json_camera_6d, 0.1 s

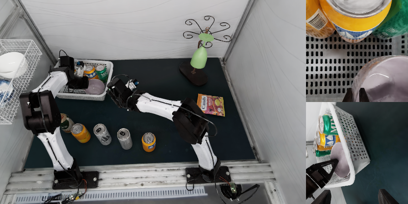R -198 -44 905, -50 -21 84, 49 73 47, 57. L -384 -93 1013, 11 11 99, 99 2 -11, 6. Camera 892, 0 -54 -84
{"right": {"position": [-0.198, -0.044, 0.905], "rotation": [0.715, -0.649, 0.261, 0.493, 0.732, 0.469], "gripper": 0.057}, "left": {"position": [-0.384, -0.093, 1.013], "rotation": [0.030, -0.994, 0.109, 0.994, 0.018, -0.110], "gripper": 0.006}}

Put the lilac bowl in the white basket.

{"right": {"position": [-0.224, -0.035, 0.905], "rotation": [0.731, -0.606, 0.315, 0.457, 0.777, 0.433], "gripper": 0.056}, "left": {"position": [-0.383, -0.104, 1.024], "rotation": [0.031, -0.999, 0.039, 0.992, 0.025, -0.128], "gripper": 0.000}}
